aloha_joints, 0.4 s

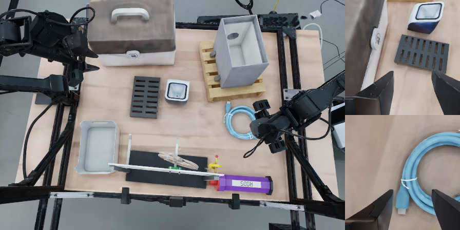R joints 37 63 38 -51 4 18, -114 -286 80, -9 25 -97, 95 32 0, 39. L joints 17 42 61 -69 2 3, 45 277 253, 16 -62 -77, -97 -24 -1, 39. Camera -307 12 942, 27 2 -96, 5 -100 0
[0.303, 0.741, 1.071, -1.209, 0.033, 0.052, 0.49, 0.654, 1.095, 0.669, -0.886, 0.067, 0.316, 0.49]

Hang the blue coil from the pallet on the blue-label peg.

[0.303, 0.741, 1.071, -1.209, 0.033, 0.052, 0.51, 0.653, 1.293, 0.566, -0.610, 0.100, 0.470, 0.50]
